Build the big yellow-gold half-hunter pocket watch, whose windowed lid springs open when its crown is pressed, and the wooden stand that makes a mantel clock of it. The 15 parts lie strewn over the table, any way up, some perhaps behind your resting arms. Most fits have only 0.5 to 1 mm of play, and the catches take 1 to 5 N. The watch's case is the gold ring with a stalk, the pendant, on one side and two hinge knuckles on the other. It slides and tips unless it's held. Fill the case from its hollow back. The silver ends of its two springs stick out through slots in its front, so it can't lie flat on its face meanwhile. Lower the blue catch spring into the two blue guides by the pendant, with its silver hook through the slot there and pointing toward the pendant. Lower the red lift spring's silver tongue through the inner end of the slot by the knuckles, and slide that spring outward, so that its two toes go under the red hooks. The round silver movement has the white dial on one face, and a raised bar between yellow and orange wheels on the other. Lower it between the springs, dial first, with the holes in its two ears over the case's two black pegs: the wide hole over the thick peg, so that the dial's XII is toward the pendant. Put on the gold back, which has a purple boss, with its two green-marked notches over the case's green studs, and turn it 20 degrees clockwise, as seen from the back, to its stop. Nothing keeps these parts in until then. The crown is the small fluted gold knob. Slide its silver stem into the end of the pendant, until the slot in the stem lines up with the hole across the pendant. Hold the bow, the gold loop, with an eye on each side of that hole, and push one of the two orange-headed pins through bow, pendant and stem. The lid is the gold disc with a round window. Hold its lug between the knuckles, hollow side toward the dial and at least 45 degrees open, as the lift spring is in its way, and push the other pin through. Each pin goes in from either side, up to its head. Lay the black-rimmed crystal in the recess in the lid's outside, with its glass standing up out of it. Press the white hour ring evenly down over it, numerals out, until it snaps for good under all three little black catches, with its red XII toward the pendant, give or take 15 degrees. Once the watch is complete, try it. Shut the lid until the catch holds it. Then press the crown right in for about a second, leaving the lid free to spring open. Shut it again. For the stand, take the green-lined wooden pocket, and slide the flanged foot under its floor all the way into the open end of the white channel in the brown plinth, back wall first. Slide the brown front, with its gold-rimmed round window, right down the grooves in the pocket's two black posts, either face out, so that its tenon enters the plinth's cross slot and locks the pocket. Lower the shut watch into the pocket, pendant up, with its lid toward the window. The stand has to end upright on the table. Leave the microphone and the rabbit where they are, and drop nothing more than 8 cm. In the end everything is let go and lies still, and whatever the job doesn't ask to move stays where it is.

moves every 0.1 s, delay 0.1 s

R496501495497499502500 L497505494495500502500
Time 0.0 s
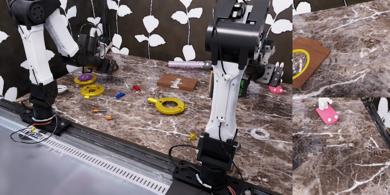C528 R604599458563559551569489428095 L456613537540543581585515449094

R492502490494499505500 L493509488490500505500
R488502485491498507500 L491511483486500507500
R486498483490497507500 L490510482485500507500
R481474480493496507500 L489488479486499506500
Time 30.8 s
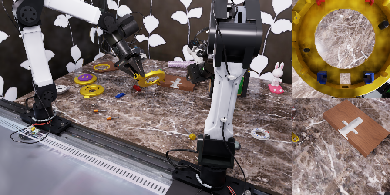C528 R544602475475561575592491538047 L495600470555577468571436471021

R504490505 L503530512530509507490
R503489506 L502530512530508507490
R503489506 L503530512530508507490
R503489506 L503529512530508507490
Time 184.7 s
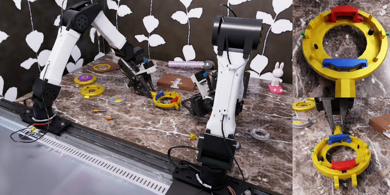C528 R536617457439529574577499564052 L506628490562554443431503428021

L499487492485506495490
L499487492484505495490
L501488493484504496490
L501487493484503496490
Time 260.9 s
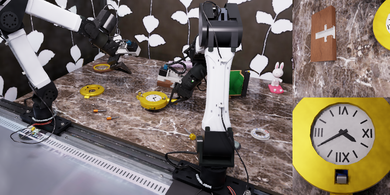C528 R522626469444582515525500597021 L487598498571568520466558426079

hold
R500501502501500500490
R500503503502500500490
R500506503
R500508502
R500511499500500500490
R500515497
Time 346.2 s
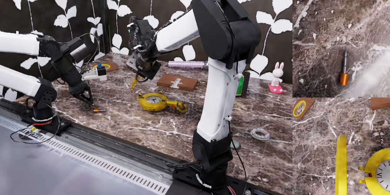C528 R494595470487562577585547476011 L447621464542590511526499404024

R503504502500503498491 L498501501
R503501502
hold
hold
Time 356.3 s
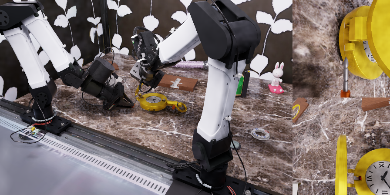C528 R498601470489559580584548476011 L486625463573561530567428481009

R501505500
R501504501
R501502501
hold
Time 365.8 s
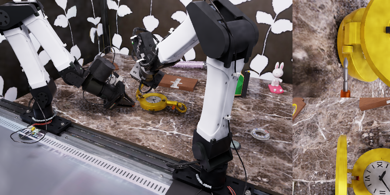C528 R498602470491560580585547474011 L486625464574561529567428481009

hold
R501502501 L500500501499501499491
R503504501499501499491 L501500501
R504505501
R504507501
R505509501498501498491
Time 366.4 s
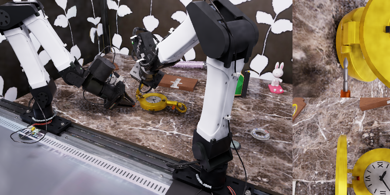C528 R498602470491560580585547475011 L486625464574561528566428481009

R504511500497501497491
R504511500497501497491 L499501502
R504510500497501498491
R505509500498501498491
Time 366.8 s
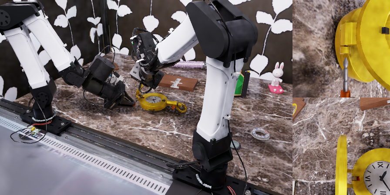C528 R498602470491560580585547475011 L486625464575560528566427481009

R504509499498501498491
R504509499498501498491
R504508499498501498491
R504508499498501498491
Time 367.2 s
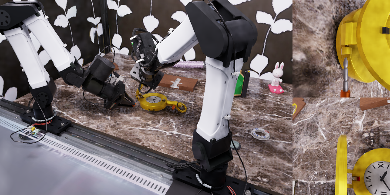C528 R498603471491560580585547475011 L486625464574561528566427481009

R504507498498501498491
R505507498498501498491
R505506498498501498491
R505506497498501498491
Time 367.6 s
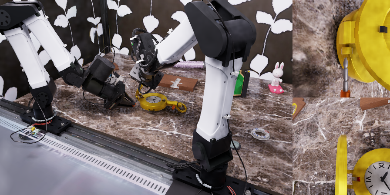C528 R497603471491560580585547474011 L486625464574561528566427481009

R504506497498501498491
R504506498498501498491
R504506498498501498491
R504506498498501498491
R504505497498501498491
R504505497
R504505497
R504505498
R504505498
R504505498
R503505497
R503504498
R503504498
R503504498
R502503498
R501503498
R501503498
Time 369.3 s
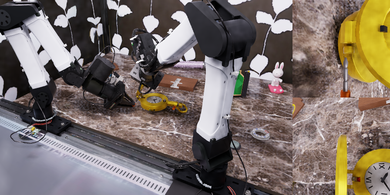C528 R498603471492560580585546474011 L486625464574561528566427481009

R500503498
R500502499
R498498501
R497498501
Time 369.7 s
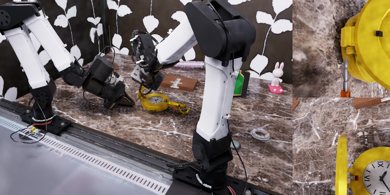C528 R499605470494562578585544472011 L486625464574561528566427481009

R497498501
R497496499 L501500499500501500491
R497495497502500501491 L503500498500502500491
R499493496503501501491 L504500497501503499491
R500491495503502501491 L506499497501504499491
R500490496503502501491 L505497497500503498491
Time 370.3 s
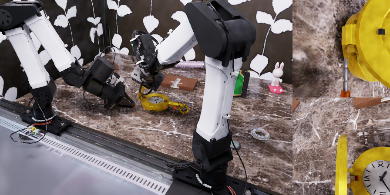C528 R499605470494561579585545472011 L486626464574561527566428480009

R500490497503502501491 L504497498
R496489499503500503491 L504496499
R496489499503500502491 L503497499
R496489499503500502491 L502498499
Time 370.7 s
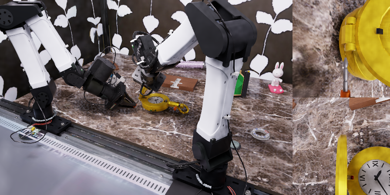C528 R500605469496562579585544470011 L487626463575561526566427479009

R495489499503500502491 L502498500
R496489499503500502491 L502498500
R496489500503500502491 L501498500
R496490502503500503491
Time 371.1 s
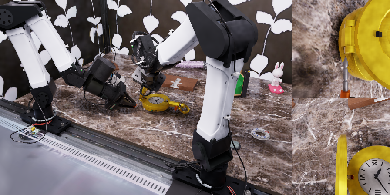C528 R501605469497562578585543470011 L487625463576560525565427479009

R496491503504500503491
R496491504504500503491
R496491504504500503491
R496491505504499503491
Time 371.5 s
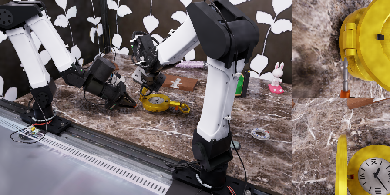C528 R501605468497562578585543469011 L487625463576560525565427479009

R496492505503499503491
R496492505503499503491
R496492505503499502491
R496493505503499502491
R496494504502499502491
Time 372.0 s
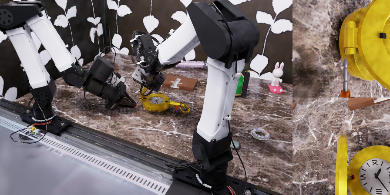C528 R501604468497561579585544470011 L487625463576560525565427479009

R497495503
R497497502
R498497501
R498498501
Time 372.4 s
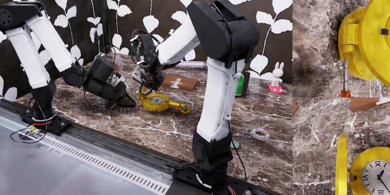C528 R500603469496560580584545470011 L488625463576560525565427479009

R498498501
R498498501
hold
hold
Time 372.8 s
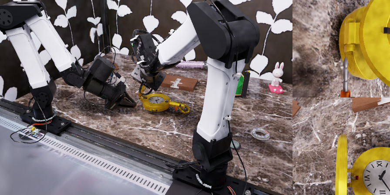C528 R500603469495560580584546471011 L487625463576560525565427479009

hold
hold
R501502499
R501502499
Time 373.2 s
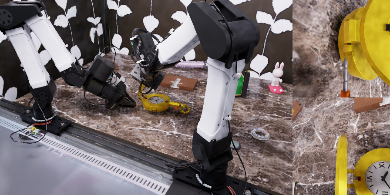C528 R499602469495559581584546472011 L488625463576560525565427479009

R503502499
R505501499500501499491
R504501499
R503501499
R503502499
R503502499
R503502499
R503502499
R503502499
R503502499
R503502499
R503502499
R503502499
R503502499
R503503499
R502503499
R502503498
R501502499
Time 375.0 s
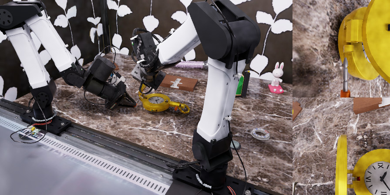C528 R500602469495559581584546471011 L488625463576560525565427479009

hold
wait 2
R501503499 L502500501
R502504499498500500491 L503499502501500501491
R502506500 L503499502
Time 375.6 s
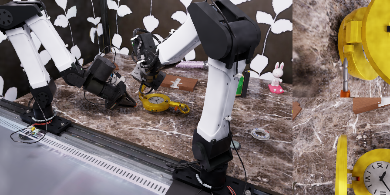C528 R500602469495559581584546471011 L488625463576560525565427479009

R503507500 L501502501
R503509500497500499491 L498504500
R503511499496500499491 L497506500
R503511499496500499491 L498505500
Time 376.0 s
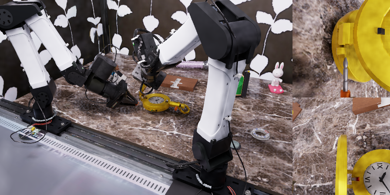C528 R500602469495559581584547471011 L489624464577559526564426478009

R502511499496500499491 L498505500
R502511498496500499491 L498504500
R502511498496500498491 L499502500
R502511498496500498491
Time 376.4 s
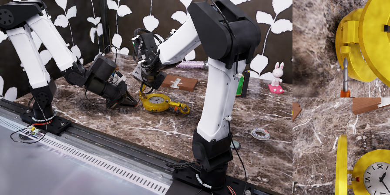C528 R501602469495559581584547471011 L489625464576560525565427478009

R502511498496500499491
R502510498496500499491
R502510498497500498491
R502510498497500498491
R502509498497500498491
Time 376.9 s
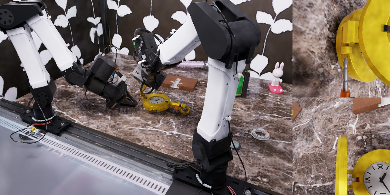C528 R501602470494559581583547471011 L489625464576560526565428478009

R502508497497500498491
R503507497497501498491
R503507497497501498491
R503507497497501498491
R502505497
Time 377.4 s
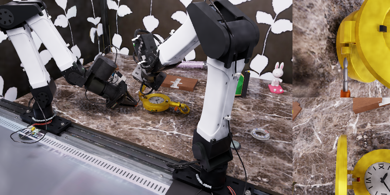C528 R500603470494559581583547471011 L488625464575560526565428478009

R502505497
R503505497
R502504497
R502504497
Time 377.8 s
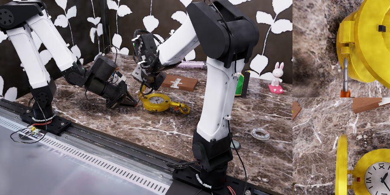C528 R500603470494559580583548471011 L488625464575560526565428478009

R503504497
R502504497
R501502498
R499497501
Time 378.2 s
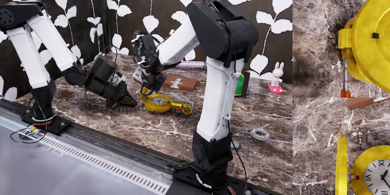C528 R501605469496562579584545469011 L488625464575560526565428478009

R499497501
R499497501
R499498501 L501500499
R499498501 L501500498499501500491
R499498501 L502500498
L503500498
R500499501 L504499497
L505498497499502499491
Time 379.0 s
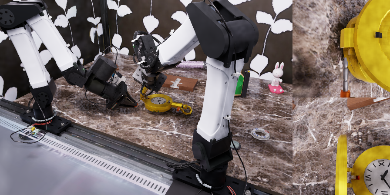C528 R501605469496562579584545469011 L488625464575561526566428478009

R501500500500500501491 L507496497
L508496496
R500500499 L509495496
R500501499 L510493496500503498491
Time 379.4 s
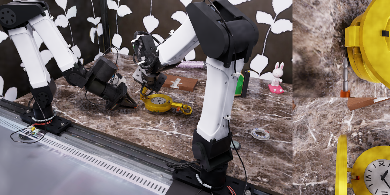C528 R501605469496562579584545469011 L488627464574562526567429478009

L509492496500502497491
L508492496500502497491
L507494496
L506494498
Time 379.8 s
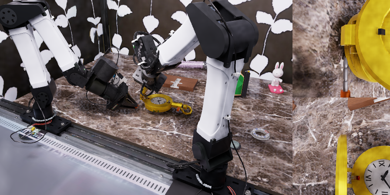C528 R501605469496561579584545469011 L489626463574562525567429478009

L506494498
L505495498
L503497498
L502498499
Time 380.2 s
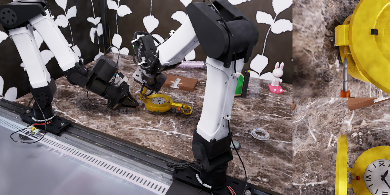C528 R501605469496561579584545469011 L490625463575561525566428477009

hold
hold
hold
hold
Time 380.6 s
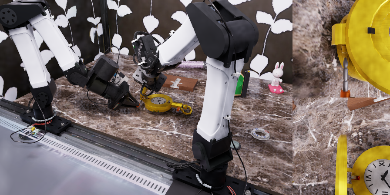C528 R501605469496561579583545469011 L490625463576561524565428477009

hold
R500499500
R501499499
hold
R502499499
R502499499500501500491
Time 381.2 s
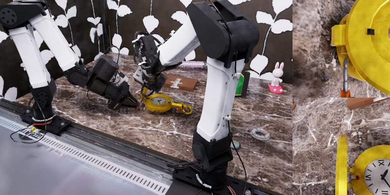C528 R501605469496561579583546469011 L490625462576560524565428477009

R502499499
R502499499
R503498500
R503499500
R502499500
R502499500
R502499500
R502499500
R502499500
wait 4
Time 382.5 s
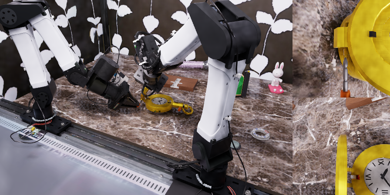C528 R502605468496562579583546469011 L490625462576560524565428477009

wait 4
R498499501500500499491 L501500499
R495499501500499499491
R494499502 L502500499
R492498503501498498491 L502500499499499500491
R492498503 L503499498
R493498502 L502500498
R496498503 L501500499
R497498504
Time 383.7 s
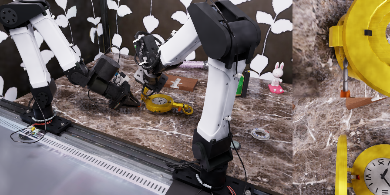C528 R502605468496562579583546468011 L491624462576560523565427476009

R496498503
R496498503
R496499503
R496499502501499498491
R497498502
R497498502 L499502500
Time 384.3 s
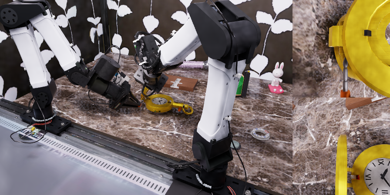C528 R502605468496562579583546468011 L492624462576560524564427478009

R497498502 L499502500
R497499502
R497499502
R497499502
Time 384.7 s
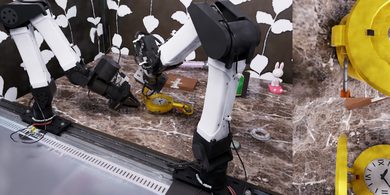C528 R502605468496562579583546469011 L491625462576560524565427478009

R498499502
R499499502
hold
hold
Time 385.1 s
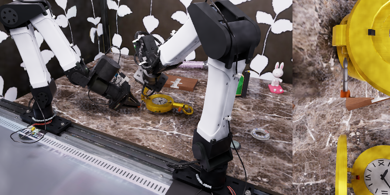C528 R502605468496562579584544469011 L491625462576561524565427478009

hold
hold
hold
hold
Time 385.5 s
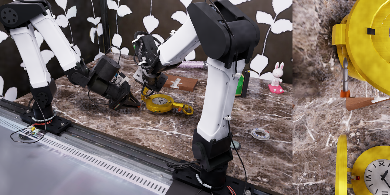C528 R502605468497562579584544469011 L491625462576561524565427478009

R500498500
R501497500
R501496500
R501495499500500501491
R502495499
R502495499
R502495499
R502495499
R503496499
R503495499
R502496499
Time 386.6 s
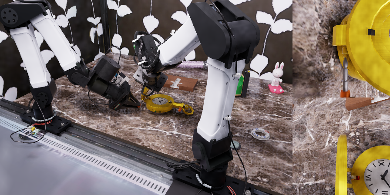C528 R502605468497562578585543469011 L491625462576561524565427478009

R502496499
R502497499
R503497499
R502497500
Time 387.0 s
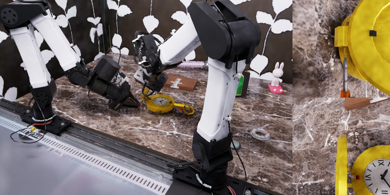C528 R503605468497562578585543468011 L491625462576561524565427478009

R500497500
R499498500
R498498500
R498498500
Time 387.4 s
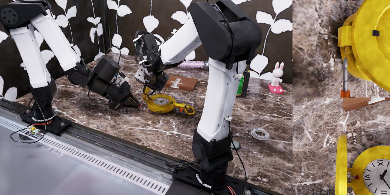C528 R504605468498563578585543468011 L491625462576561524565427478009

R498498501
R497499501
R497499501
R497499501
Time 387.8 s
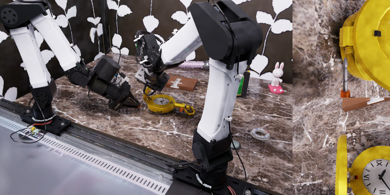C528 R504604468498562578584543468011 L491625462576561524565427478009

R497498501
R497499501
R497499501
R497499501
R497499501
R497499501
R497498501
R498498501
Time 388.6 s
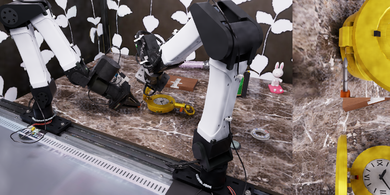C528 R504605468497562578584543468011 L491625462576561524565427478009

R498498501
R498499501
R498498501
R498498501
R499498501
R499498501
R499498502
R499498501
R500498501
R500498501 L501500500
R500497501
R500497501 L502500499
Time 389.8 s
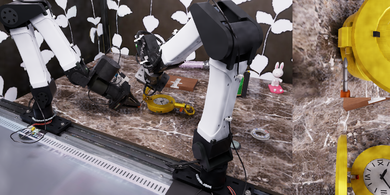C528 R504605468497562578584544469011 L491625462576561524565428478009

R500496500 L502499499
R500496500 L503499499
R501496500 L502499499
R502496500 L502499499
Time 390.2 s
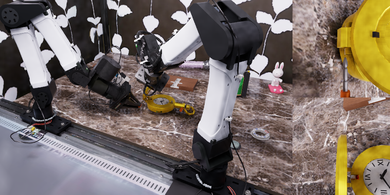C528 R504605468497562578584544469011 L492625462576561524565428478009

R502497499 L502499499
R502497499 L502499499
R503497499 L502500498
R503497499 L501501498
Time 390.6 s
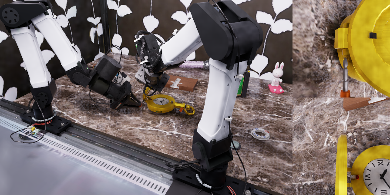C528 R504605468497562578584544469011 L492624462576561524565427478009

R504497498 L501500499
R504498498
R505498498
R505499497
